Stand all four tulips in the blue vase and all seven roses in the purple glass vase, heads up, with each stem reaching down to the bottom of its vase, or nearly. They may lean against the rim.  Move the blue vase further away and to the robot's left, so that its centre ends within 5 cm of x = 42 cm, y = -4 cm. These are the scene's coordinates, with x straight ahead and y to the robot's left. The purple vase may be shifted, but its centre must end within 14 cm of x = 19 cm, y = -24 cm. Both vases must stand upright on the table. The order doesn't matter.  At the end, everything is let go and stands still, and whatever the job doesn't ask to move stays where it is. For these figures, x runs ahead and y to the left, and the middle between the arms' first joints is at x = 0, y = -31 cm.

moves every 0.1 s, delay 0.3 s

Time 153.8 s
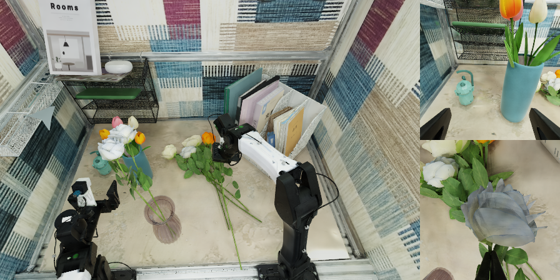C551 R512685372472591530596527506004 L407674343494510599600501506092

R490446468515495515500
R492445468516495515500
R493444469516495515500
R494444468517495515500
R494443469517495515500
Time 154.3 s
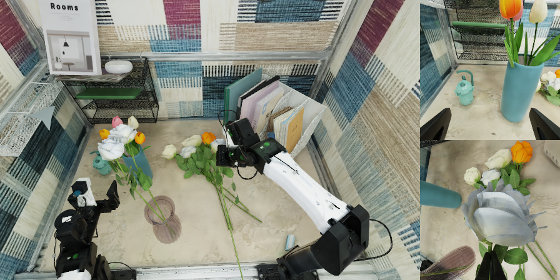C551 R510659357452574547588543522004 L407674343494510599600501506092

R494444470518495515500
R495443473518495515500
R496444475519495516500
R497444476519495516500
R497443477520495516500
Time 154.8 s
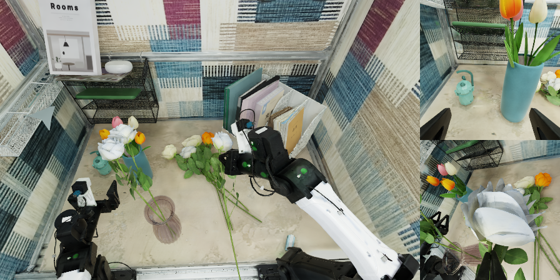C551 R510635341435549557575551541004 L407674343494510599600501506092

R497441477520495516500
R497440478520494516500
R497438478521494515500
R498434477522494516500
R499429474524494517500
